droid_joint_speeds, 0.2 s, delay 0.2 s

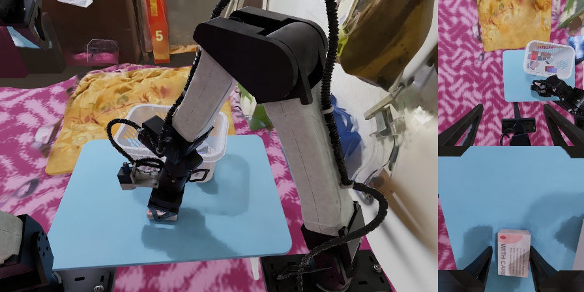R joints 48 121 56 -12 -15 -33, 218 70 25, -4 33 -94, 99 -13 -8, 59. L joints 11 78 97 -85 6 12, 273 266 404, 43 -3 -90, -3 -100 1, 94. Camera -166 -11 576, 73 -10 -67, -9 -99 5

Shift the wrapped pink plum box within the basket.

[-0.06, -0.32, 0.06, -0.39, -0.02, -0.06, 0.38, 0.00, 0.00, 0.00, 0.00, 0.00, 0.00, 0.01]
